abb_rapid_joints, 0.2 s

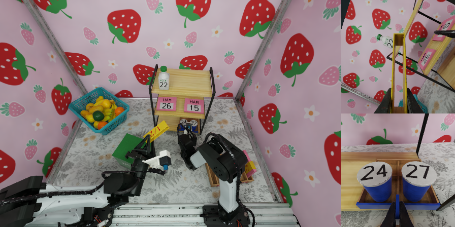R joints 32 113 35 56 40 13, 414 -167 53, 95 -16 -29, -15 -99 3, 4. L joints -74 78 32 67 -58 85, 227 23 297, 95 -25 18, 6 -43 -90, 17. Camera -52 -59 791, 63 0 -77, -1 -100 0
T_ROB_R: MoveAbsJ [32.4,113.4,35.3,55.6,39.8,12.8], vmax, fine, tool0;
T_ROB_R: g_MoveTo 4.0;
T_ROB_L: MoveAbsJ [-74.4,78.2,31.8,67.5,-57.8,84.9], vmax, fine, tool0;
T_ROB_L: g_MoveTo 17.3;

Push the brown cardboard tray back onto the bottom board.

T_ROB_R: MoveAbsJ [31.9,115.5,35.9,59.1,36.7,12.2], vmax, fine, tool0;
T_ROB_R: g_MoveTo 0.0;
T_ROB_L: g_MoveTo 0.0;
